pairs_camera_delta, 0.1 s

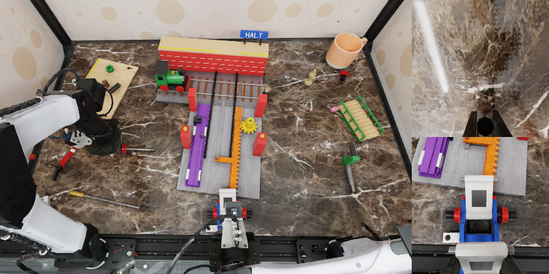R 61 226 577, 3 -16 99, 100 -4 -4, 44. L -267 34 744, 13 44 89, 2 -90 45, 17. Camera 702, -3 -43 -90

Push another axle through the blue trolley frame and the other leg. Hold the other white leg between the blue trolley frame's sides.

R: position x=-2 y=-2 z=-1 rotation rx=+1.3 ry=-0.4 rz=+0.5 grip=-44 | L: position x=+0 y=+2 z=+7 rotation rx=-0.3 ry=-0.1 rz=-0.2 grip=-17
